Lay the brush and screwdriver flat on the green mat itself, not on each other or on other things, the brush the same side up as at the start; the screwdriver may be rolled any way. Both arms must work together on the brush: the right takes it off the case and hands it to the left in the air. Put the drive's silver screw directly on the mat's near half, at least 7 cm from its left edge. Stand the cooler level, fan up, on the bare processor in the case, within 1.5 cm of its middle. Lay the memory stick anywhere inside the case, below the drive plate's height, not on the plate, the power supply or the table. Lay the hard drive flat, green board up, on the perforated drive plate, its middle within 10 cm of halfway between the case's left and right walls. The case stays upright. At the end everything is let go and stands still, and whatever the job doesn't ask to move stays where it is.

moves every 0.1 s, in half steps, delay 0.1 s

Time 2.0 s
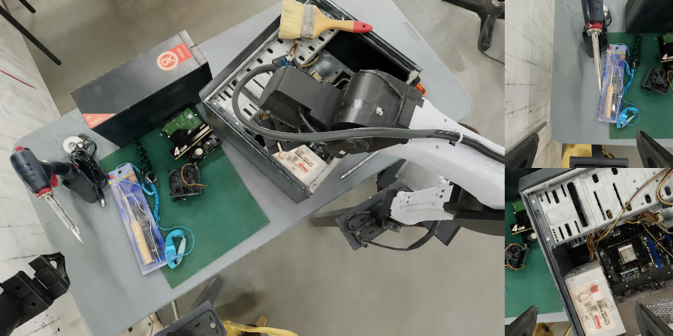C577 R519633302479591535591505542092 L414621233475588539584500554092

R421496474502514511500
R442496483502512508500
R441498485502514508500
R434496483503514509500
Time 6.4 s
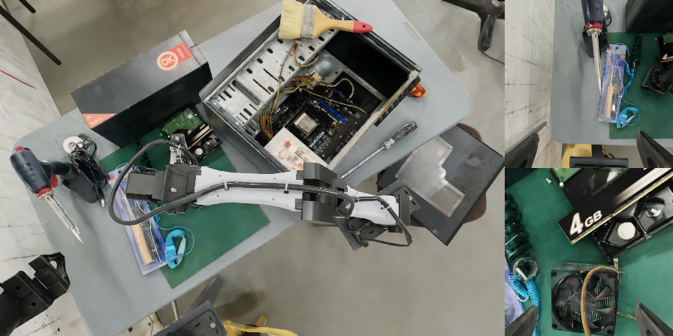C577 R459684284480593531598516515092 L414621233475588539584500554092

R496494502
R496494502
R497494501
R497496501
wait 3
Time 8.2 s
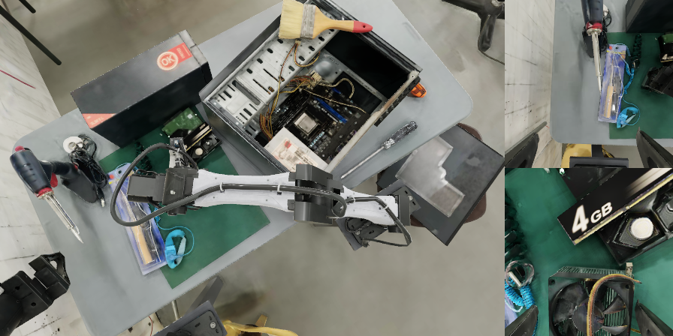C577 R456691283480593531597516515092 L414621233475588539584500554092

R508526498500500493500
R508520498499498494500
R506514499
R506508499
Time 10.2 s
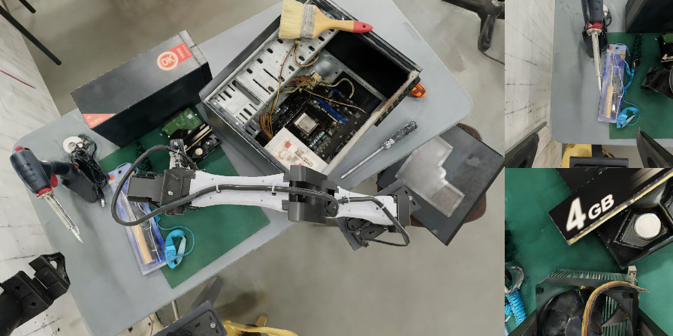C577 R457693283482593531598514515078 L414621233475588539584500554092

R502428494502500508490
R499430494501500510490
R494430498501500513490
R490432501500500514490
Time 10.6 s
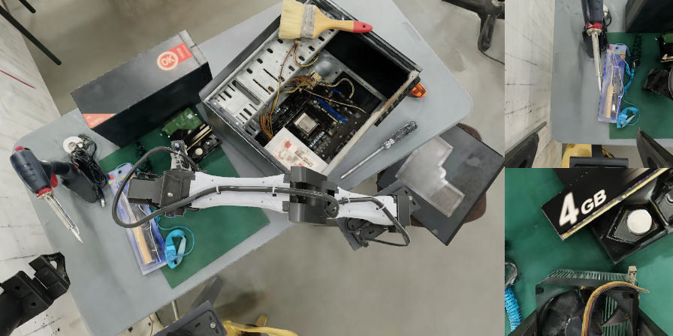C577 R458693282485594531598511516078 L414621233475588539584500554092

R490432501500500514490
R491432499500500514490
R490432501502500516490
R489436502503500514490
R492454504502500511490
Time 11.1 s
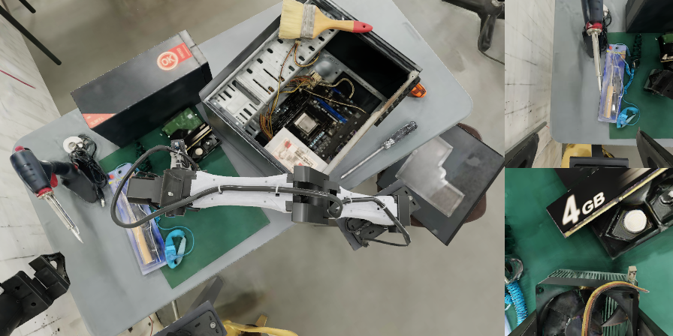C577 R458687282481594530598514516078 L414621233475588539584500554092

R495480504
hold
R501510503
R501508503
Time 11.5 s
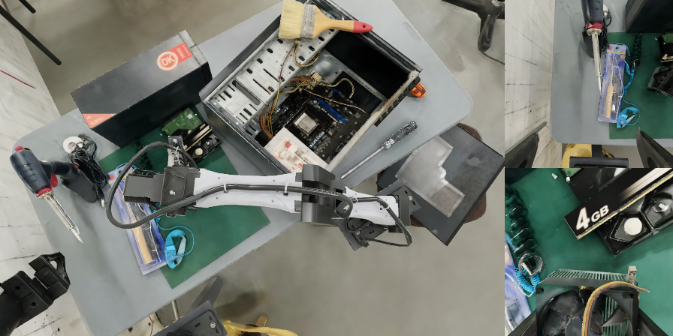C577 R457684282479593530597517516078 L414621233475588539584500554092

R501510503
R503508502
R503508502
R503506502
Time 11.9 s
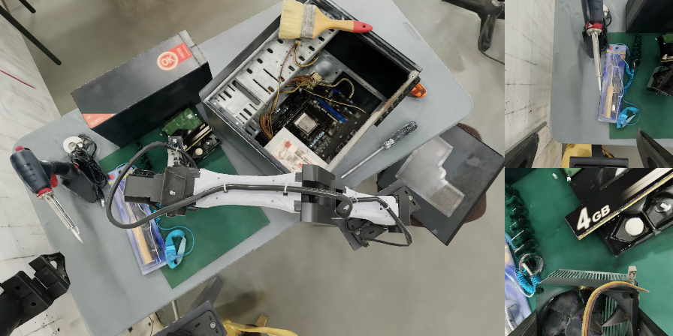C577 R458685282479593530597517516078 L414621233475588539584500554092

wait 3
R501470503501502506490
R502440501502504511490
R502440501502502511490
R508418503501508513490
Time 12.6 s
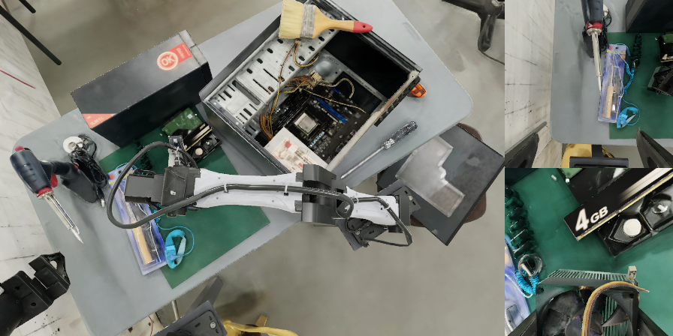C577 R457681282477592531597519516078 L414621233475588539584500554092

R517412504500512514490
R521404504499516516490
R514420504499514516490
R525422509498516513490
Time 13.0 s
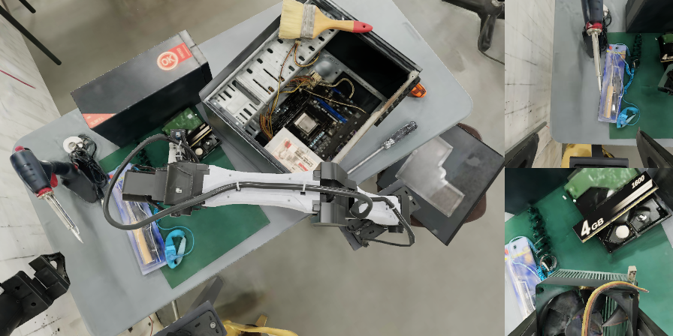C577 R460668283473590533596525511078 L414621233475588539584500554092

R536426512498518511490
R545424515497520508490
R536438514497516508490
R538438518498516506490 L510506514501500498460
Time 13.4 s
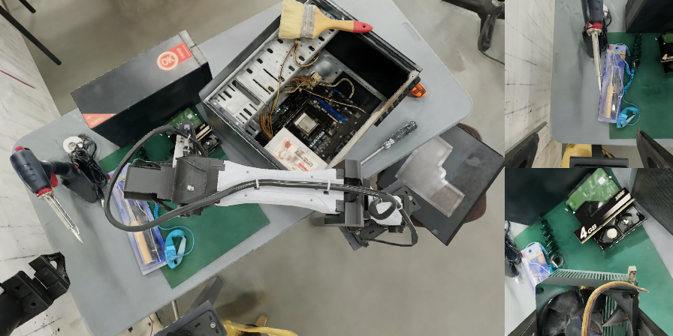C577 R465658283471589534596529504078 L414621233475588539584500554092

R549440523498518503490 L520512528499500497460
R559434530496522502490 L528518538499498494460
R542440530497520508490 L518514527499494497468
R546438533497520508490 L520520532498490496481
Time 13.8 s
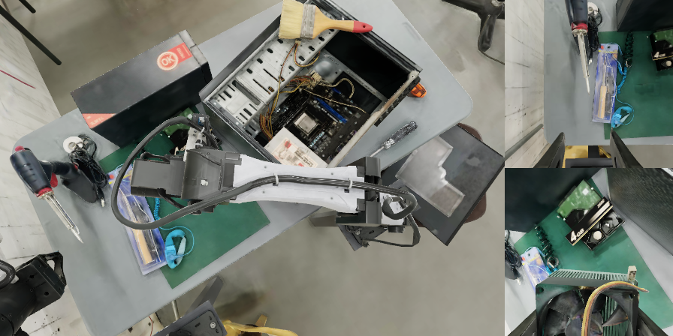C577 R473651285476590535596527497078 L419623238478589540586498550026

R554440534497520505490 L527524542499490494500
R568438538497522501490 L536530555497490493500
R548446532499518504490 L522524539497488493500
R550450533498518506490 L522526539499486494500
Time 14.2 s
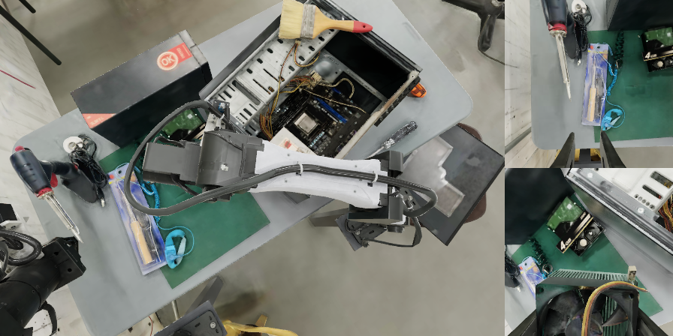C577 R483644289481591536596525488078 L425627246481590539587496550022

R559454534498518503490 L528528545499486494500
R578456537497522498490 L538534554497488493500
R564470530497518498490 L525530538499488494500
R561482531497518498490 L523530537499488494500
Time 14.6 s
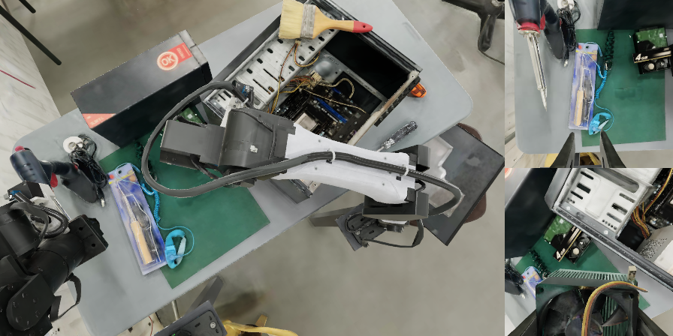C577 R492636294482591537594527481078 L431632254484591538586494551022

R569492534497518493490 L527530542499488494500
R583492538496520492490 L536538555497490493500
R564490530498516496490 L524534540496490495500
R567492530498516496490 L525534538498488496500
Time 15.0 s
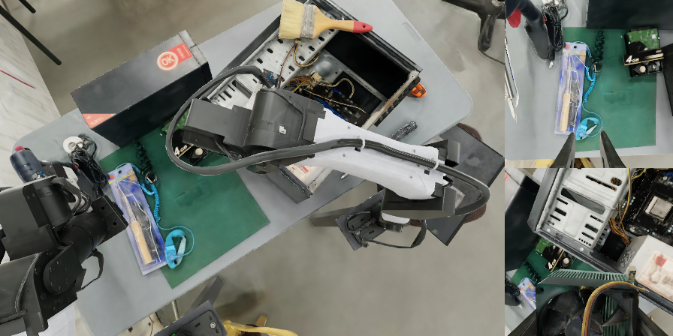C577 R503634298487592538593525473078 L437637262487592536585492553022

R573500531497518493490 L529534543499488497500
R583506541497520491490 L537542553499490494500
R563504532497516493490 L525536538496490495500
R563508532496516492490 L523536537496490495500
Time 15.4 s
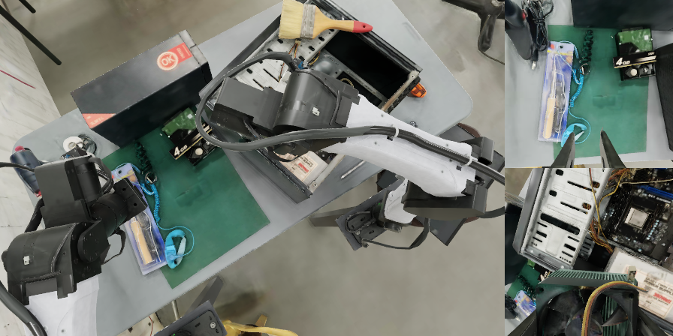C577 R514633303492592538591523465078 L443643269488593535583490554022

R569514534495516489490 L528536545499490494500
R582518540492518487490 L537540556499492494500
R562514529494512491490 L527530542498492496500
R559520527494510491490 L526524544501492496500
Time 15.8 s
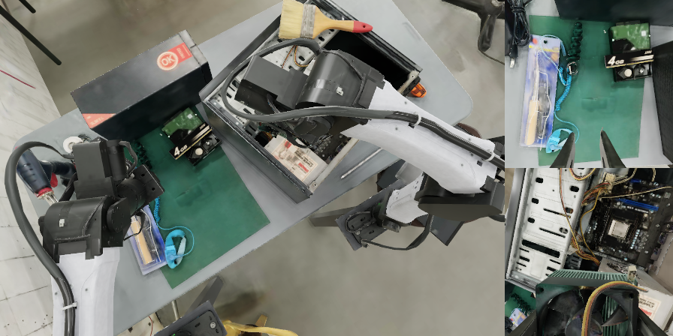C577 R525634309499593537587519455078 L449651275491595531582489556022

R563528528496510492490 L528518555505490496500
R573534539494514494490 L537524568506492494500
R555526529494510494490 L528518552503492495500
R548534529495510497490 L526520551503492495500
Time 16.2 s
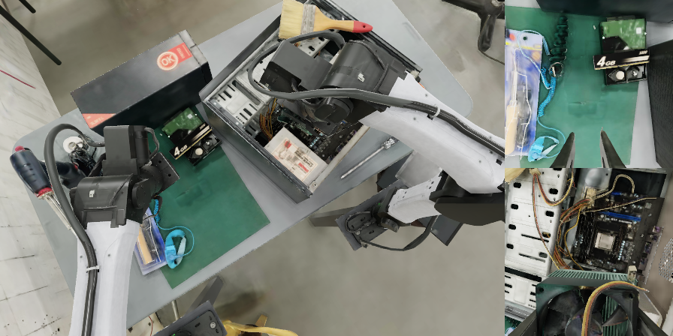C577 R535637314505593537584516448078 L454657282493595530581488557022

R544548531497510498490 L532518557504492493500
R558560536496514495490 L541526568504492493500
R544544524494508494490 L532522550502494494500
R533552522495506497490 L531522551503494492500
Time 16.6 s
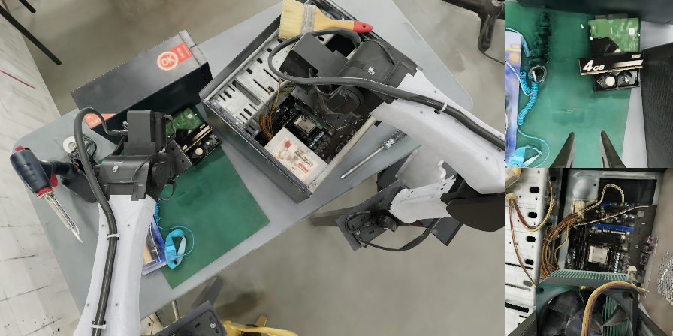C577 R543645320508593537580516442078 L459663290495596528580487559022

R523564527 L535522559506494492500
R527580528495506497490 L543530569504494491500
R523562515492502494490 L536524550503494492500
R511566509492500494490 L532524545503494492500
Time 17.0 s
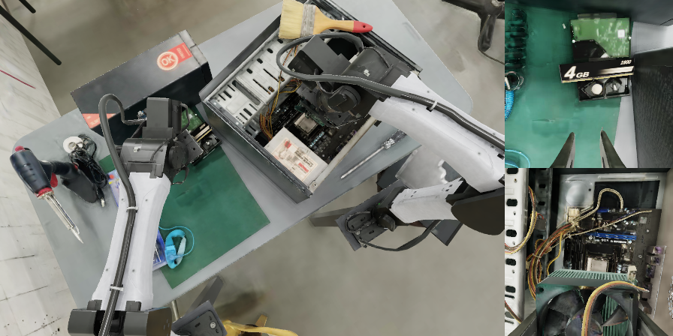C577 R546654324509592538577517439078 L464669297497596527579486560022

R498574511494498498490 L530520549503494492500
R496592509492498497490 L533526558504494491500
R502576504490500493490 L527524542503496492500
R502582501490500493490 L524524533502496494500
